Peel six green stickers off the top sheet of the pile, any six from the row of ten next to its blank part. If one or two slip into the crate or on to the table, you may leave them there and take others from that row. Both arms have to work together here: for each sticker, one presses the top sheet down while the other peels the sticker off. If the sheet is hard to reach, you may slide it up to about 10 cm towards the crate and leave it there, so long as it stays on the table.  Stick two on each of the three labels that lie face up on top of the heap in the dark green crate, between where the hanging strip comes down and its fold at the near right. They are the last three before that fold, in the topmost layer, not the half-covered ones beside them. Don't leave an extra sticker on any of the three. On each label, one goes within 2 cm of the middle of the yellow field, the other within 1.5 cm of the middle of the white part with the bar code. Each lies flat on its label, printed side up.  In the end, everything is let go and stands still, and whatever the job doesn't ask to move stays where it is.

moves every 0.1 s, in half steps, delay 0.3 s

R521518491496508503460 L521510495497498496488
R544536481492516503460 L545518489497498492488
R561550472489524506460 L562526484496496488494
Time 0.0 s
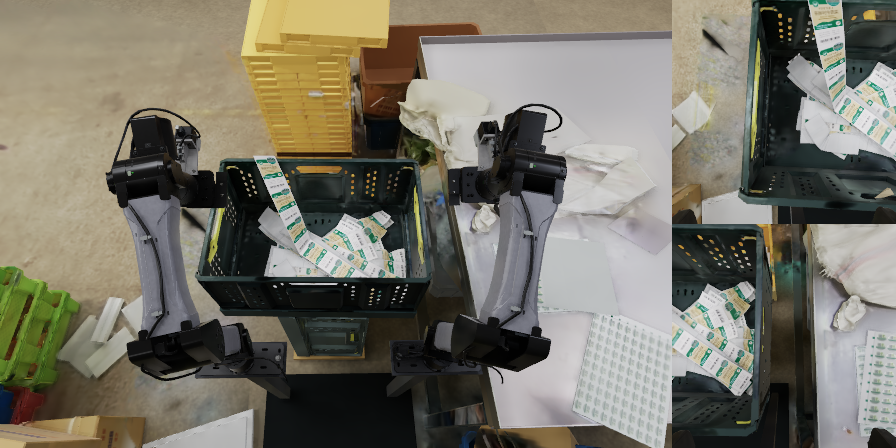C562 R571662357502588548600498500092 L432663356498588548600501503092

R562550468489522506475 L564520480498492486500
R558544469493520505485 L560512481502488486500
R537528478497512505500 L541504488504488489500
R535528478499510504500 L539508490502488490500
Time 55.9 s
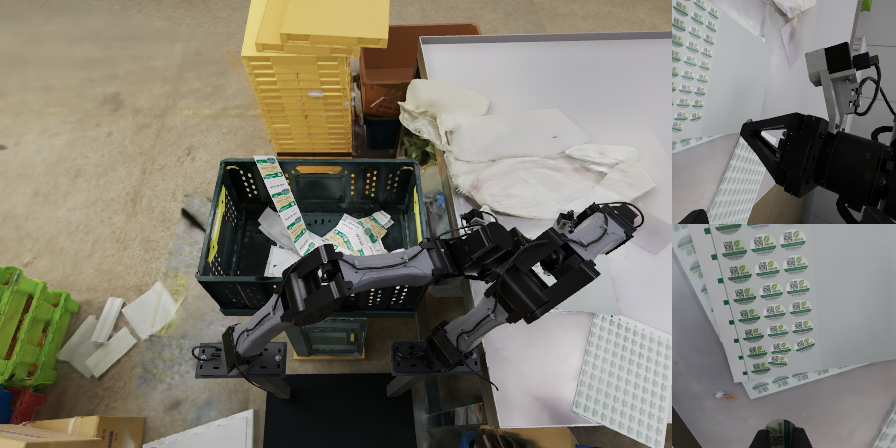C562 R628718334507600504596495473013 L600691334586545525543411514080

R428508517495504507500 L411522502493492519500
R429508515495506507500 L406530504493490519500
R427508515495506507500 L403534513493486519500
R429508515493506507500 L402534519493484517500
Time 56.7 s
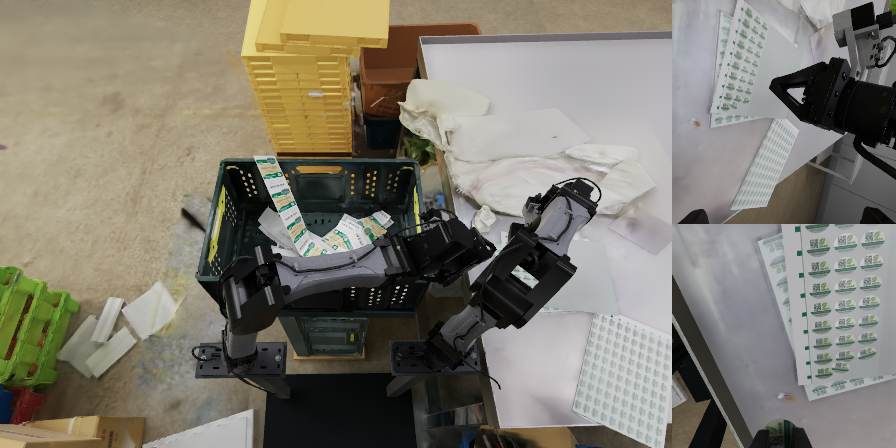C562 R610714344505600504597496475013 L573685330579555526552417520080

R435510512493504505500 L402548523492478515500
R444510507495504505500 L423538524494480513500
R448510502493506505500 L425532524496480513500
R448510502493506505500 L419538523494480515500
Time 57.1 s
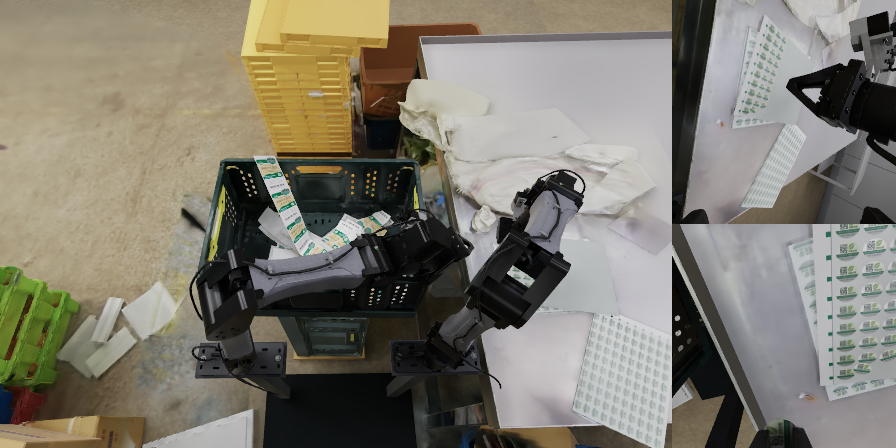C562 R604714347504600504597497476013 L561687331575559529553419525080

R438510507493506505500 L402548523493478517500
R448510506495504505500 L417546523494480515500
R452508505495506505500 L422544520494482515500
R454506505495506505500 L424546518494482515500
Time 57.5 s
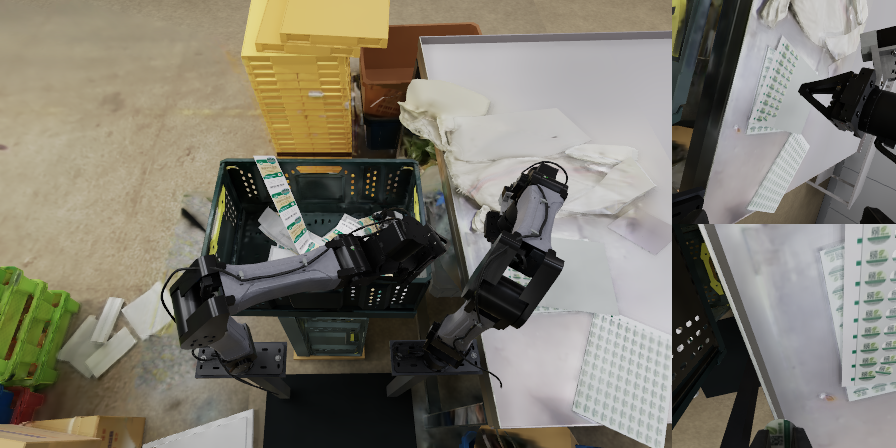C562 R597713350503600503597498477013 L549686332572561533553421531080

R447506510495506505500 L416548519493480517500
R445502512497504505500 L412546520493480517500
R446500514496506503500 L412544520493480517500
R444498517498506502500 L410548518493480517500
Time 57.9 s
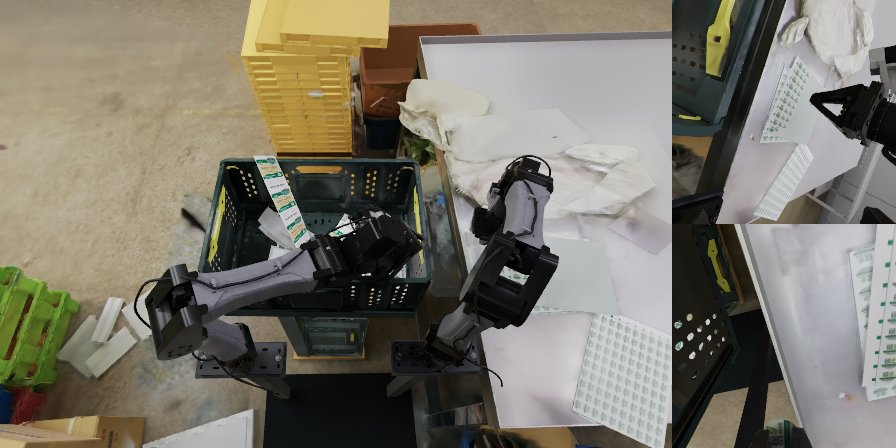C562 R590713352502600501597499478013 L538686334569563537552422535080

R444496519498506502500 L407550516491480520500
R444496519498506502500 L407550516491480520500
R436496520498506502500 L405554515489480522500
R426498517498508502500 L401560511488480524500
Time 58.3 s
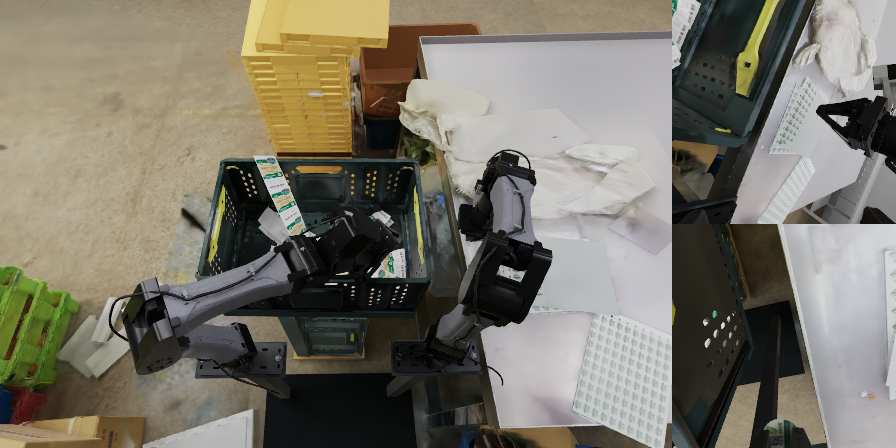C562 R582712354501600500598499479013 L526686335564565541551424540080

R420500516498508502500 L398564506486480524500
R439502511496508503500 L419562502488486524500
R435502510498510502500 L425560497486488524500
R425504512498510502500 L429560497486490524500
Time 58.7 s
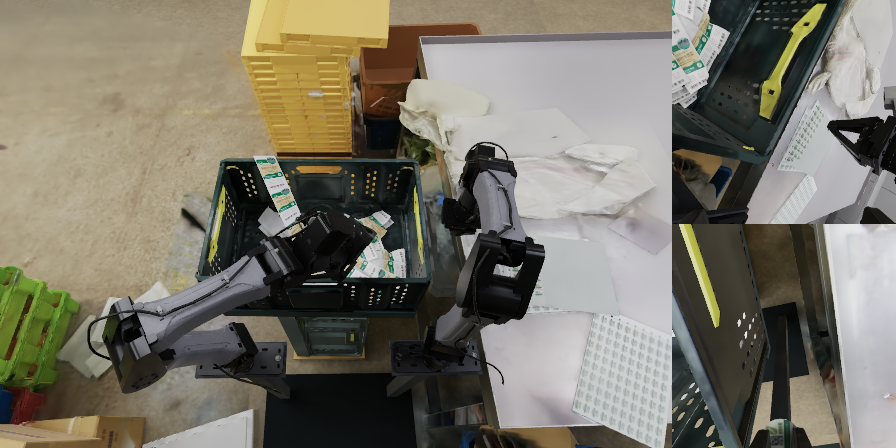C562 R572711357501600501598499481013 L512688338557568545549427548080

R408506510496508503500 L418562496484490525500
R431506509496508503500 L436558494485496523500
R432510508494512503500 L446554490485498523500
R426516507494512503500 L450554488485500521500
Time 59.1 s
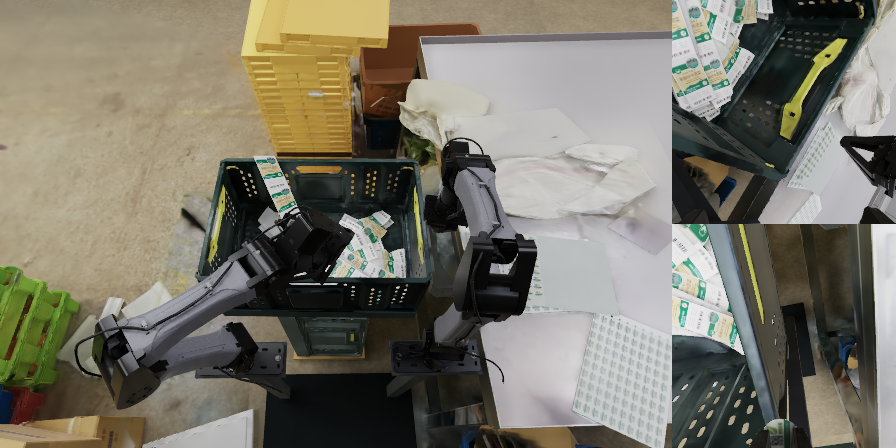C562 R562710359501600502598499481013 L502690338551572547549431553080

R408518508492510503500 L444554488485498521500
R426520505492508501500 L452548489487500518500
R431528509492512501500 L460546488487502518500
R427536509492516501500 L464546487487504518500
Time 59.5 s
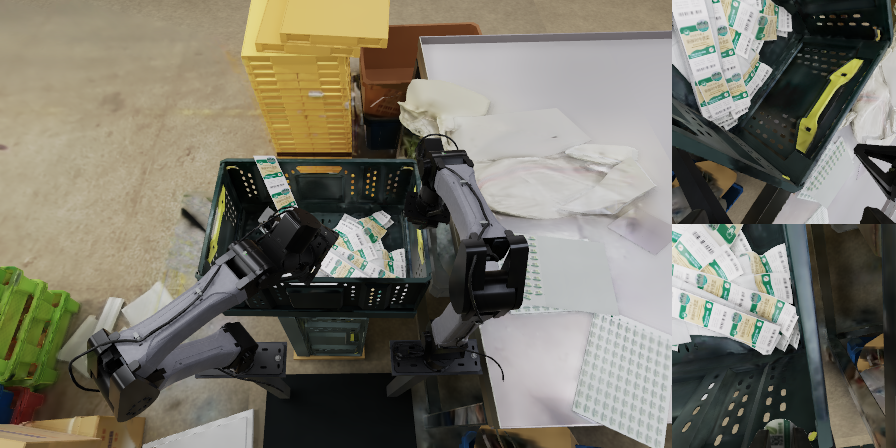C562 R551708360500600503598500481013 L494692338546576547550435557080

R413542513494516501500 L460546488485502519500
R427538513496514503500 L468544489486502516500
R432546521498518502500 L470544488486502516500
R433556526500520502500 L474542488488504514500
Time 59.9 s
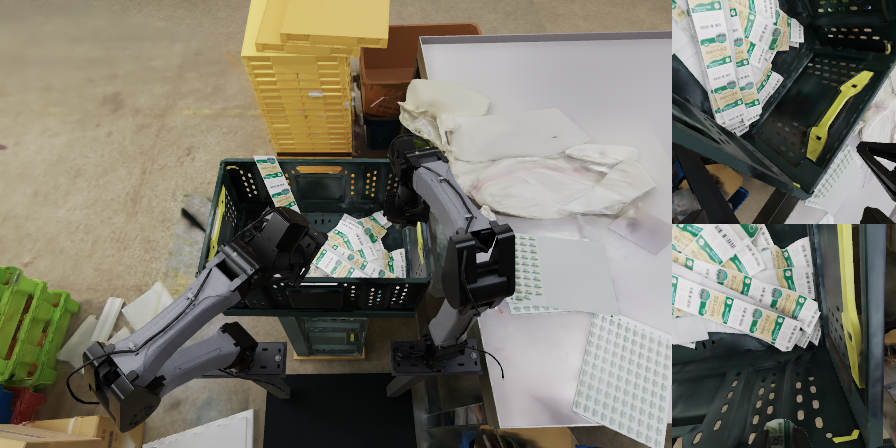C562 R538711361501600500598499479013 L488693338542578546551438560080

R422570532500522502500 L470542490486502514500
R433560526500516502500 L476540490488502514500
R438564528503520504500 L480540489488504514500
R438568532503522504500 L482538489488504512500
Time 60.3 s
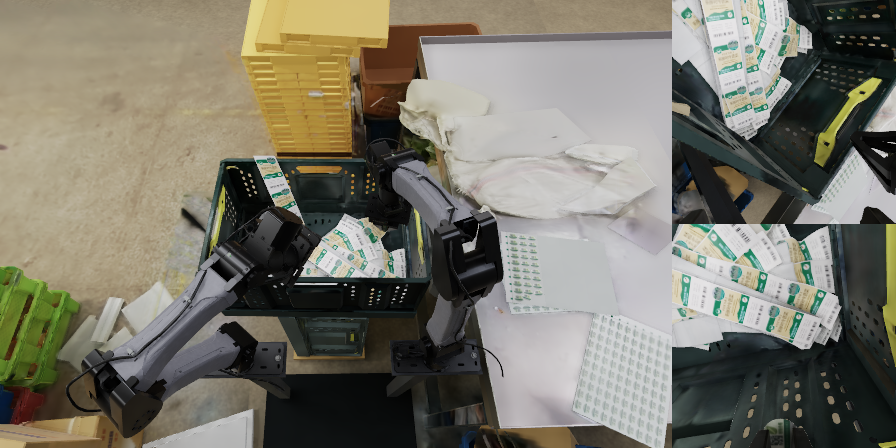C562 R529716362501600499597498474013 L485694337540580545551440561080

R430580533503524504500 L478538491488504512500
R439572526501518504500 L480538491488504512500
R439572524503520504500 L484538490488504512500
R435572526503522504500 L486536490488504512500
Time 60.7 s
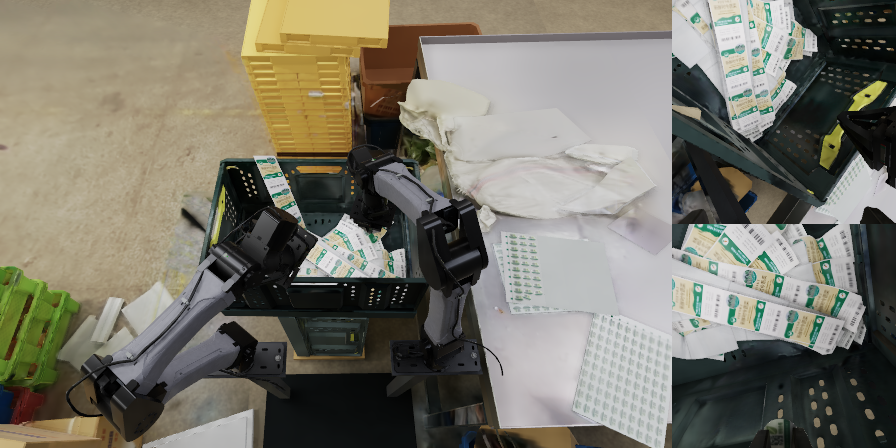C562 R521724365501600499595498467013 L483694337539581545552441562080

R425584528503522504500 L486536490487504510500
R439574522500518502500 L487534492489502510500
R442574519500520502500 L489534492489502510500
R439576522501522504500 L489534492489502510500
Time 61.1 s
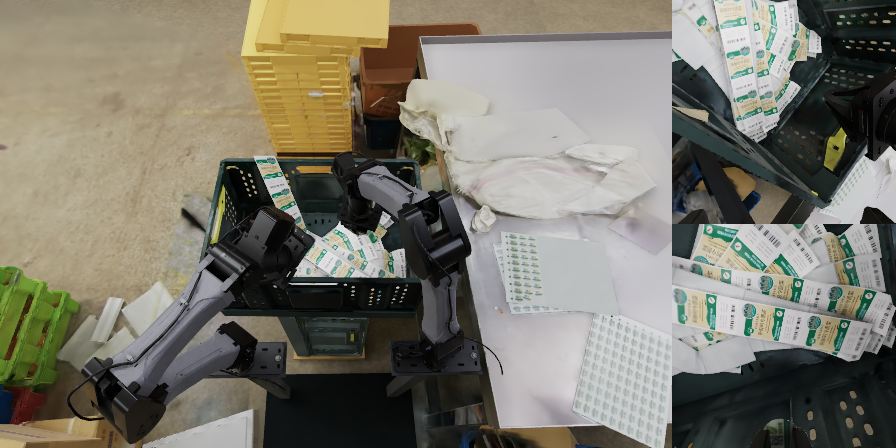C562 R515731368501600499592499461013 L482695337538582544553442562080

R431586523501522504500 L489536492487502510500
R443578513498518502500 L489536494489502510500
R443580511498518502500 L489534494489504510500
R439580513500520502500 L489534494489504510500
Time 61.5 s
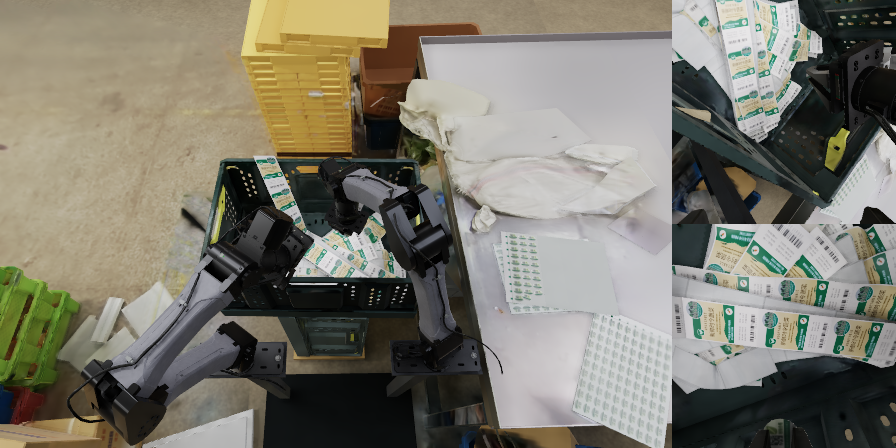C562 R506741372501600500589499454013 L481695336538582544553442562080

R430590517500522502500 L491534493489502510500
R444580507498518502500 L493532493489502510500
R448584504496518501500 L495524495491502507500
R446584506496520501500 L497512496495502505500
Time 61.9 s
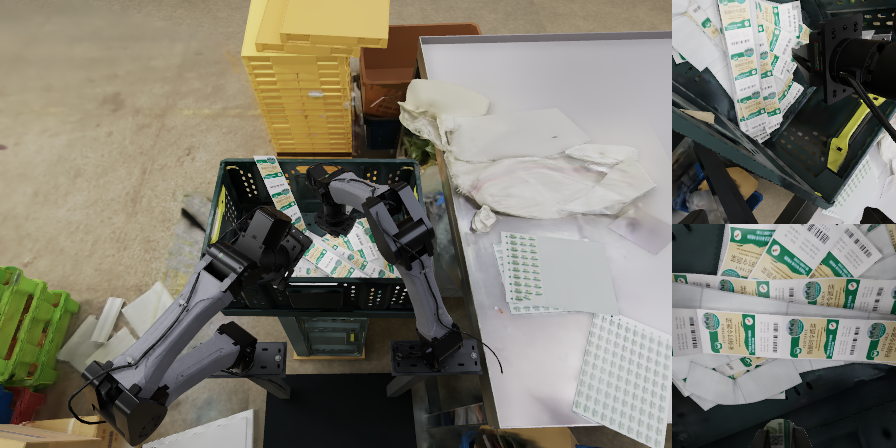C562 R499748375500600500586500449013 L480695336537582543554443562080

R435594512498522500500 L498506498
R449584498496518501500
R460584490494516499500
R468580491494514499500
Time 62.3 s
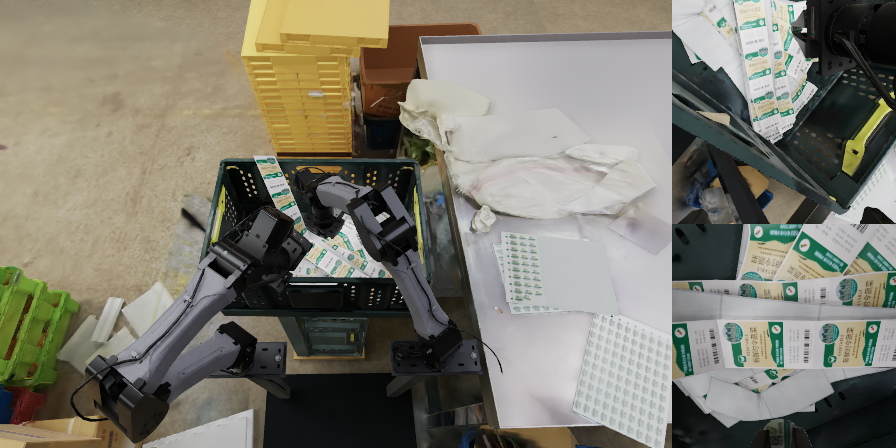C562 R491756378500600501582501442013 L480699335535585539557448564080

R469580495496514501500
R474580488494512499500
R477574483494510499500
R479562485494508499500
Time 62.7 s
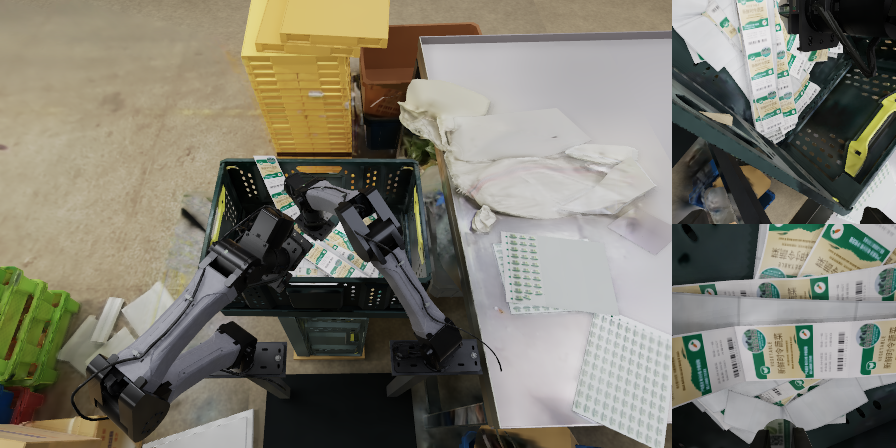C562 R484765381499600502578502437013 L479699335534586538557449564080

R487558482494506499500
R491558479494504499500
R494562477494504499500
R494564477494502499500
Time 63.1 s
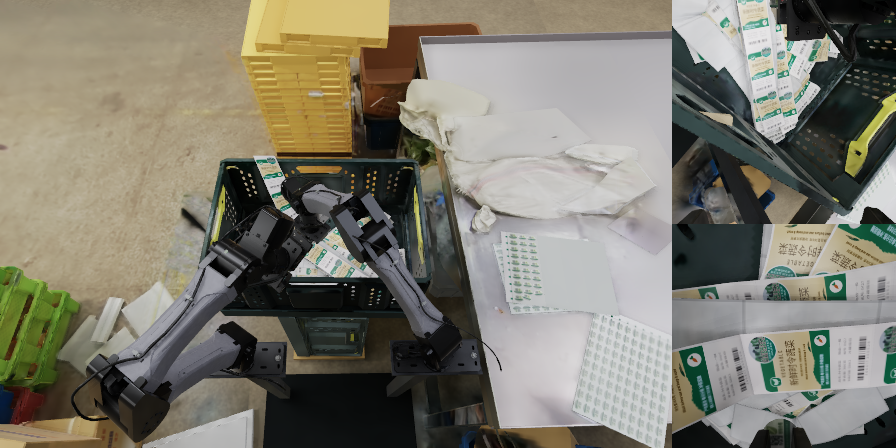C562 R482769382499600502576502435013 L479699335534586538557449564080

R494566477494502499500
R494564477494502499500
R494558477494502499500
R495552479494502499500
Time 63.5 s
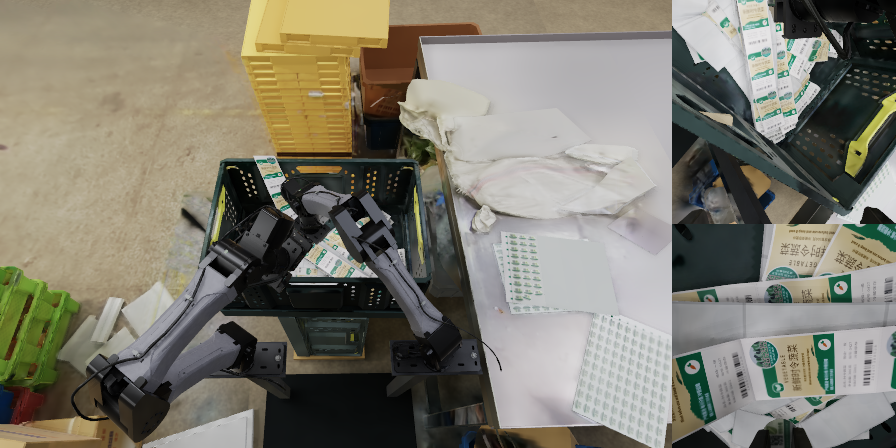C562 R482771382499600502576502435013 L479699335534586538557449564080

R493548479
R493546479
R495546479
R494546477494502499500
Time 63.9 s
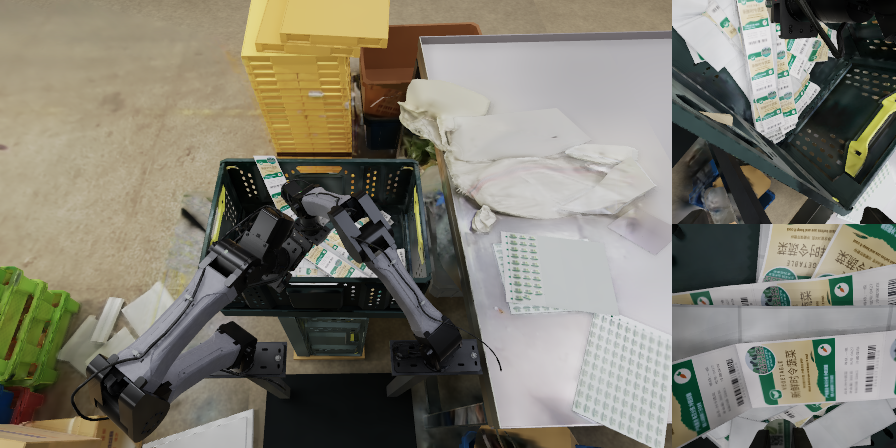C562 R482773382500600502576501435013 L479699335534586538557449564080

R497540478
R496524486
R497508496
hold
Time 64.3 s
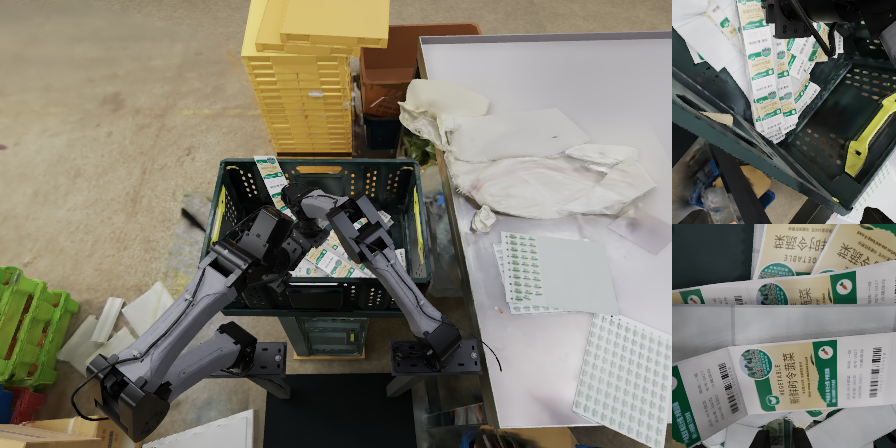C562 R482777380500600500576500434013 L479699335534586538557449564080

hold
hold
R504500499
hold
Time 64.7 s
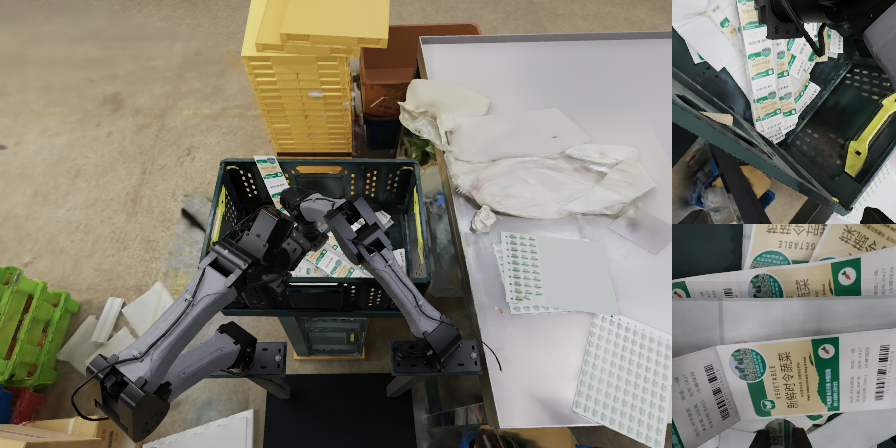C562 R481779379500600499575500434013 L479699335534586538557449564080

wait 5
R506512499
R508522499
R510524497
R511530494
R513534492
R515536492
R515532492
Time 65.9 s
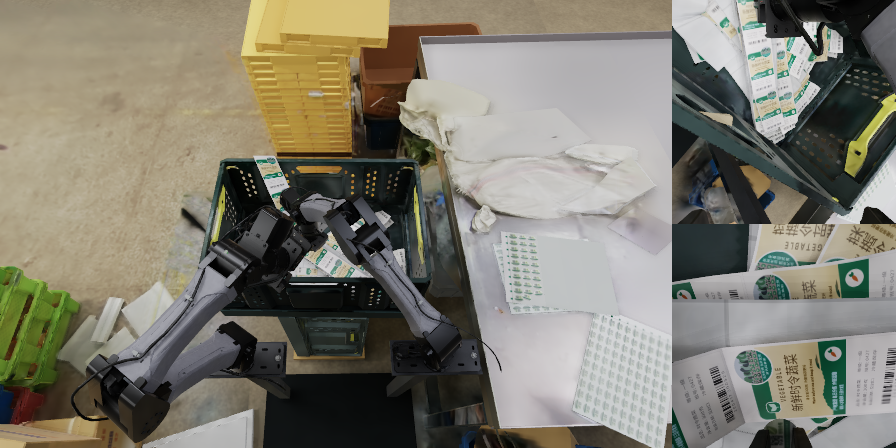C562 R480779379499600500575501434013 L479699335534586538557448564080

R513532494
R514530496
R512530496
R512522498
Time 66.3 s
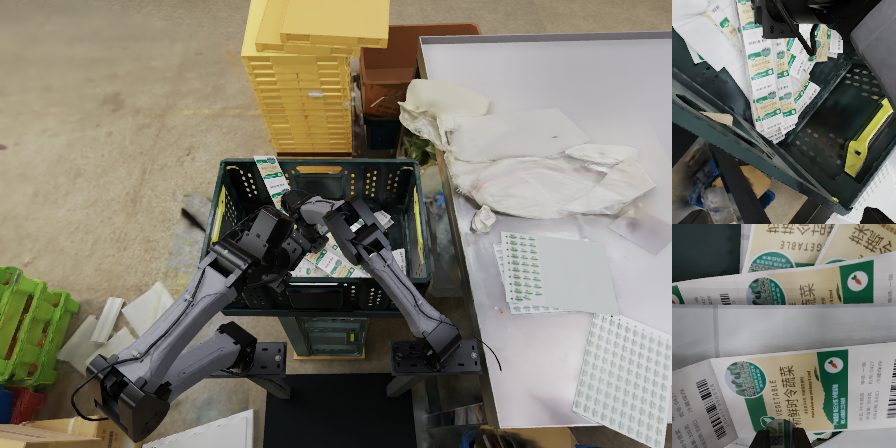C562 R481782379499600500575501434013 L479699335534586538557448564080

R510516498
R508510501
R508510501
R510510498
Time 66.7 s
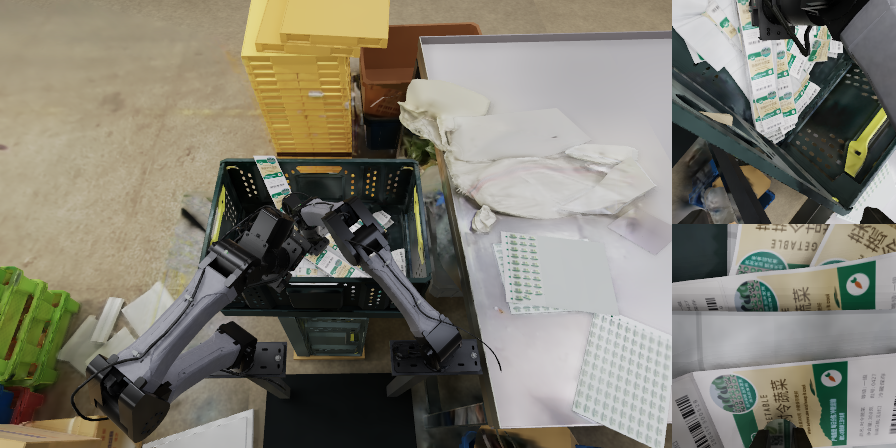C562 R481785378499600499575500434013 L479699335534586538557448564080

R510510498
R508510499
R508510497
R505508495
R504502497
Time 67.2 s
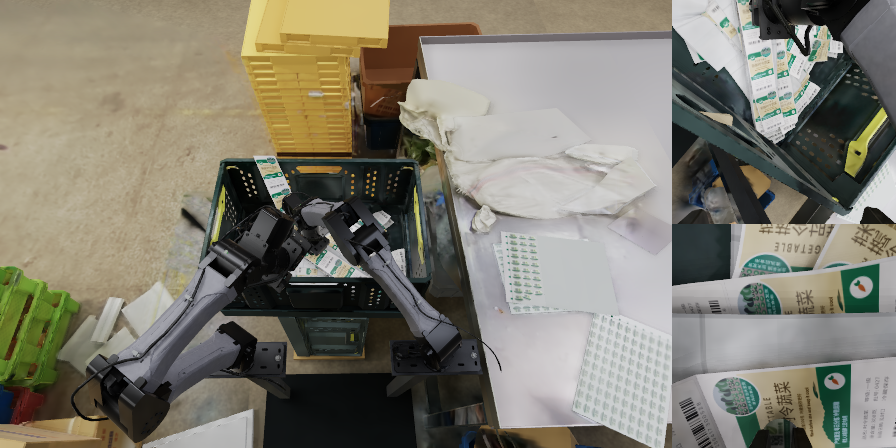C562 R481785379499600500575500434013 L479699335534586538557448564080

hold
hold
hold
hold
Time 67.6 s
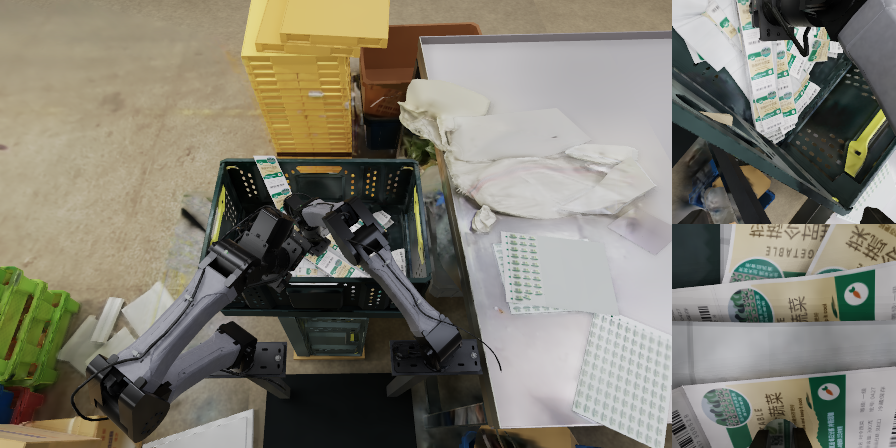C562 R482787378500600499575499434013 L479699335534586538557448564080

R492470511505500503515
R483442521509500507515
R474420530512500510510
R469392537516500512500
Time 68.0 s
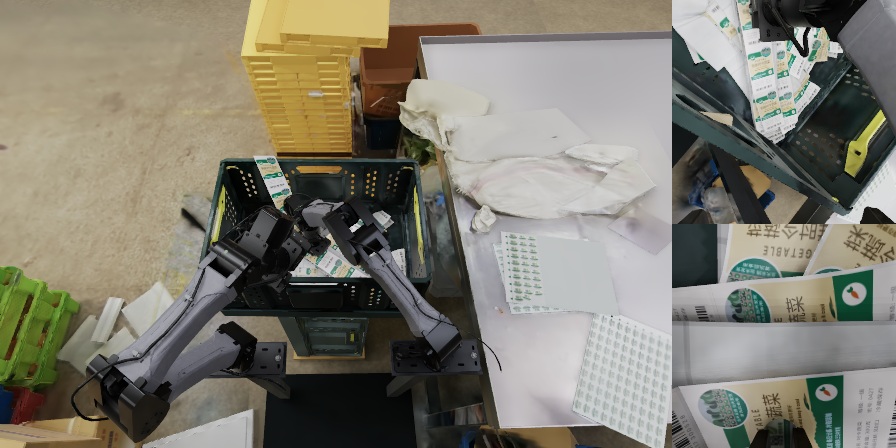C562 R483787378500600499575499434015 L479699335534586538557448564080

R466370542518500513500
R469360537516500514500
R476366530514500510500
R501376508507498505500
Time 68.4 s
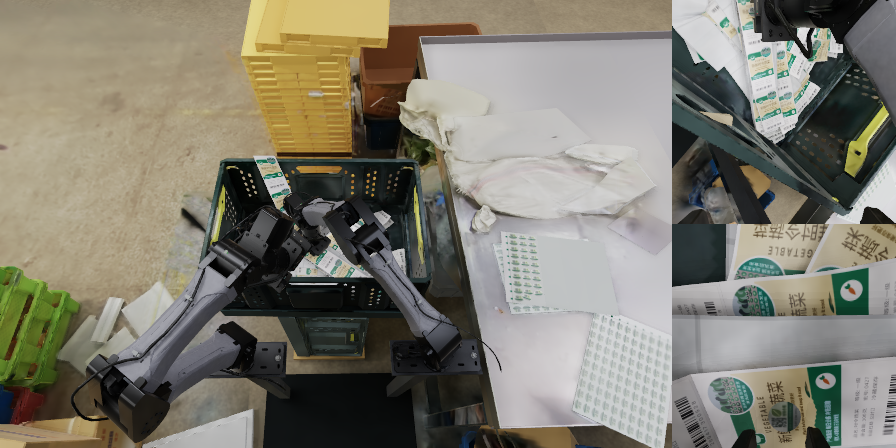C562 R481781380498600502575503434028 L479699335534586538557448564080

R523382492502496500500
R534388483500494498500
R548396481500490498500
R559408475499484496500
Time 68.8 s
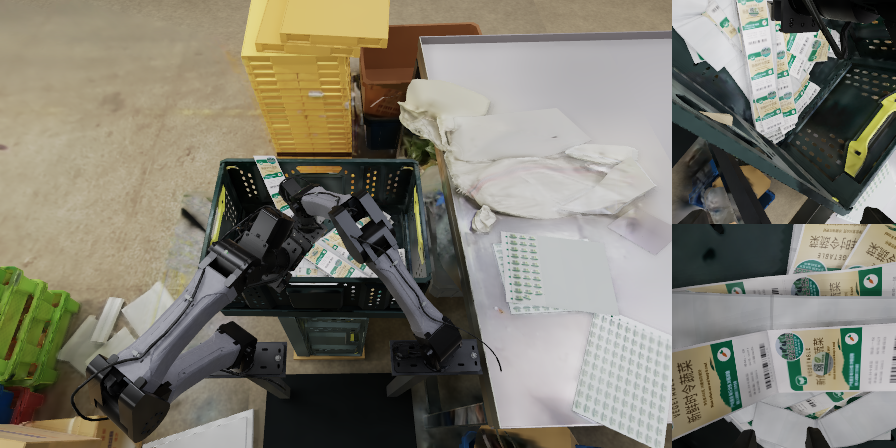C562 R480767382494600506576509435028 L479699335534586538557448564080

R564420470497482494500
R565418474499480496500
R561412476502480498500
R561406476502478500500
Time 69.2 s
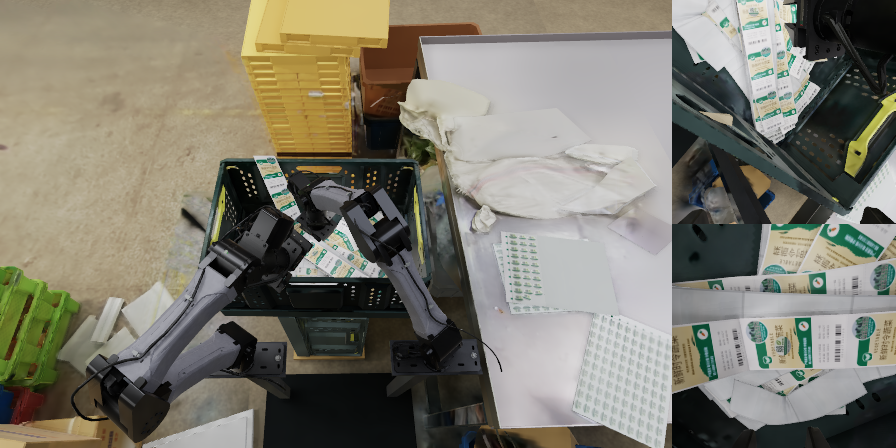C562 R489757378497600503579504439028 L479699335534586538557448564081

R559402479504478499500
R561404476502478500500
R563408474502478498500
R564410472500476498500
